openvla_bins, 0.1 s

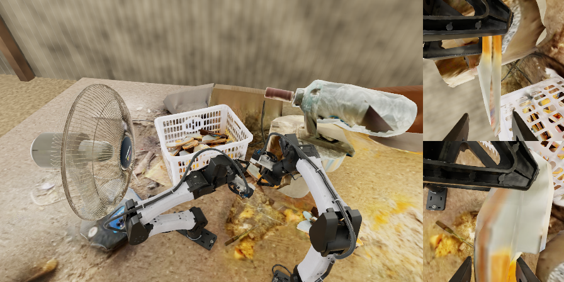R 204 157 883, -52 46 72, 46 -56 69, 42. L 139 109 899, 73 -19 66, -39 68 63, 42. Camera 951, 0 -74 -67

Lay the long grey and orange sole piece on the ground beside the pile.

127 127 126 129 124 129 0 123 129 123 128 128 128 116
